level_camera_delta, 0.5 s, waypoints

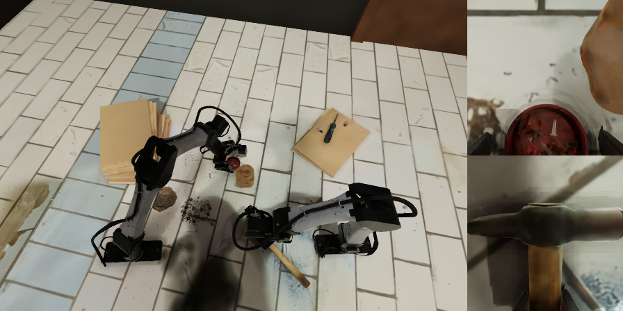R 125 975 228, -11 99 12, 76 1 65, 23. L 10 971 542, 56 82 -11, -20 0 -98, 84. Camera 991, 1 86 51, 100 -1 0

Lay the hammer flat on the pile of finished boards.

R500500500500500500477 L500503500500500500497
